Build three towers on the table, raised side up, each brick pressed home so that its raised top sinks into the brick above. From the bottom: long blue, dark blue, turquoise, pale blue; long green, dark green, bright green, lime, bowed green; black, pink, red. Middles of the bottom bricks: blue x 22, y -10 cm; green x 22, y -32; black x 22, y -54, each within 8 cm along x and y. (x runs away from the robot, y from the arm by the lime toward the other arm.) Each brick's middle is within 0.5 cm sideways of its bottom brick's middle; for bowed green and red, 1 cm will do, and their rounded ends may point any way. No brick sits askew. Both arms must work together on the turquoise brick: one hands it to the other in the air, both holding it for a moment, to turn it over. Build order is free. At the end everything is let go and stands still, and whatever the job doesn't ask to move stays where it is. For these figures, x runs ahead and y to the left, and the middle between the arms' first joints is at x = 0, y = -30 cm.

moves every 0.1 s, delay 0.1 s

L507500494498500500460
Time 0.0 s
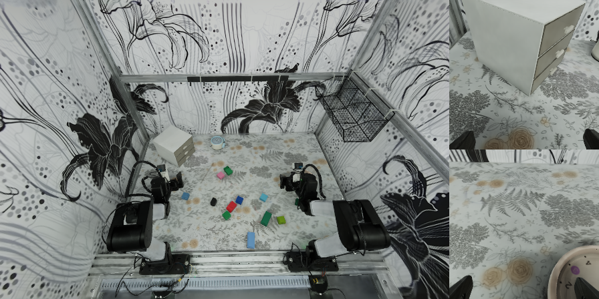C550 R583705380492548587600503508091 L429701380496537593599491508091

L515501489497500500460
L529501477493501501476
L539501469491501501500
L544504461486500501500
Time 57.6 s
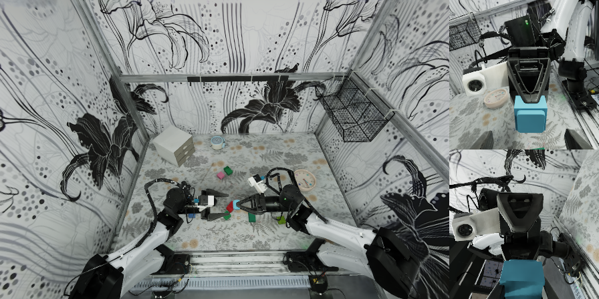C550 R511663322400502497502597523031 L503662321600501503503524403059

R500497499
R500496500
R501496500 L503501500500500499500
R501496500 L505502500500501498500
R501496500 L510502501
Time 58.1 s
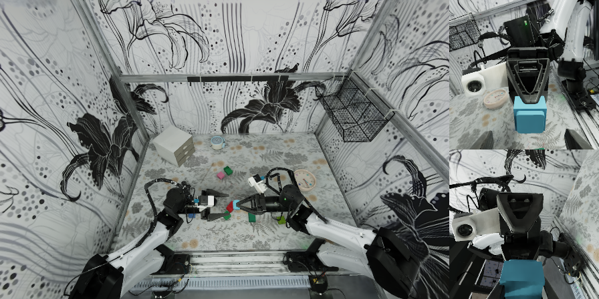C550 R511663322400502497502597523031 L504662321600500502502525403059

R501496500 L513501500
R501496500 L514501500
R500497500 L514498503
R500498500 L512495505501497498500
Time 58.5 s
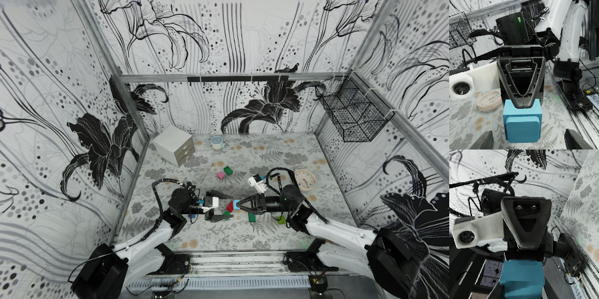C550 R511662322400502497501597524031 L508664319600501499499524403059

L510495506500497498500
L507496505500497498500
L505497504500497498500
L503497504500498498500
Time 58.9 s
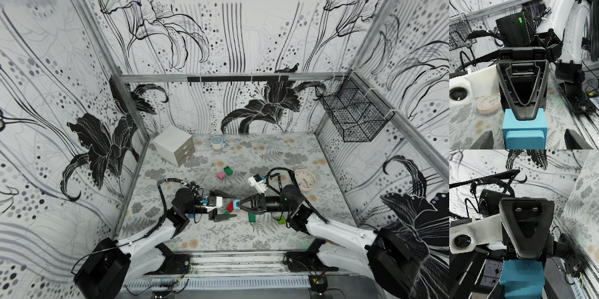C550 R511662322400502497501597524031 L511663320600500500500524403059

L502497504
L501497503
L501497503
L500497503
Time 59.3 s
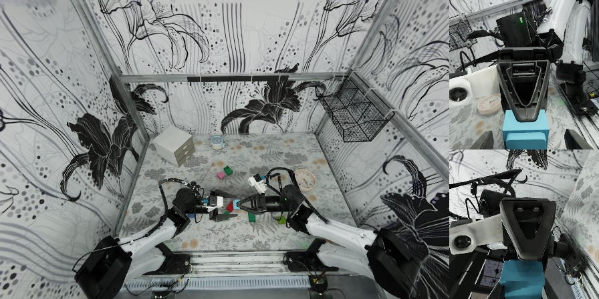C550 R511662322400502497501597524031 L511663320600500500500525403059

L500497503
L501498502
L501498502
L500498503
L500498503
L500498503
L501498502
L501498502
L500498503
L500498503
L501498503
L501498502
L500498503
L500498503
L500498503
L501498502
L501498502
L500498503
L500498503
L500498503
L501498502500498499460
L501498502500498499460
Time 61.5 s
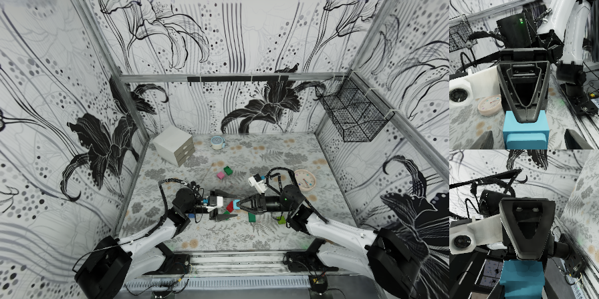C550 R511662322400502497501597524031 L511663320600499500500525403041

L500499502500498499460
L500499501500499499470
L500499501500499499470
L500499501500499499470
